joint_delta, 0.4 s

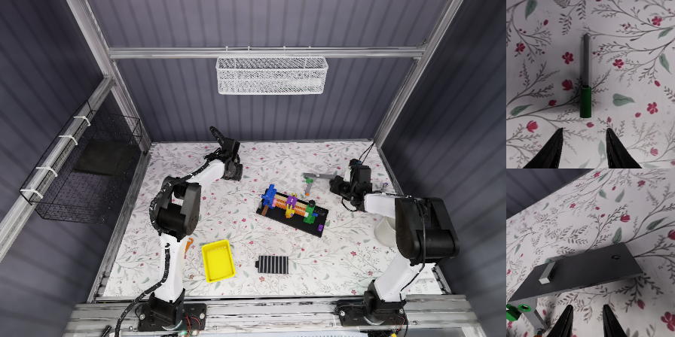R joints 0 100 48 11 -7 23, 450 -283 64, 75 12 -65, -18 -91 -38, 31. L joints -19 126 98 -31 -4 -8, 514 136 57, 50 -9 -86, -18 -98 0, 42. Camera -123 62 872, 63 -1 -78, -2 -100 0

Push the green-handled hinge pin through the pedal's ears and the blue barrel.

R467491498506430706501 L500500500500500500501
